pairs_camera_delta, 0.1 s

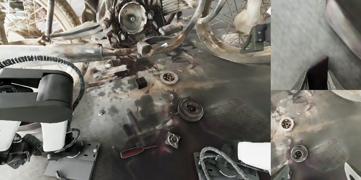R 382 -121 356, 9 16 98, 99 6 -10, 94. L -447 253 507, -36 35 86, 51 -70 50, 34. Camera 550, -5 -61 -79

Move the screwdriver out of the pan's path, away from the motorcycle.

L: position x=+0 y=+0 z=+0 rotation rx=+0.0 ry=+0.0 rz=+0.1 grip=-34
